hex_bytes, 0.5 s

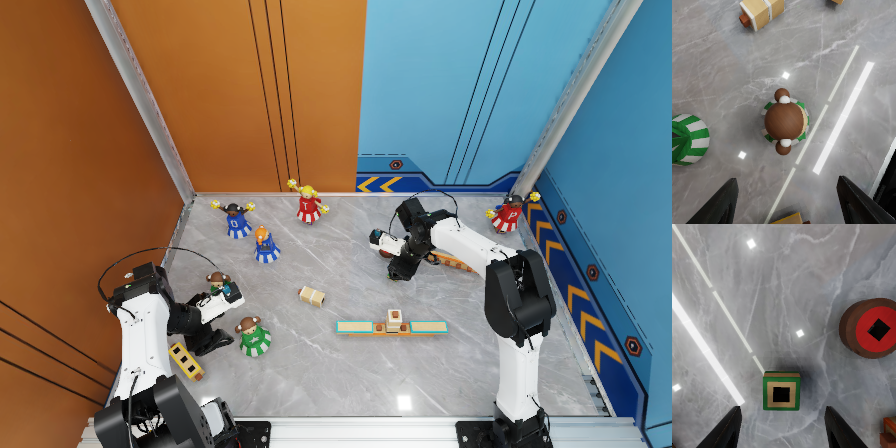R 176 826 530, -22 97 14, 48 -1 88, 61. L -253 748 323, 45 86 22, 49 -3 -87, 71. Camera 883, 0 77 64, 100 0 0

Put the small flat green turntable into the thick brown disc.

7E97F489E81A7ED8195698008008008008008003C6
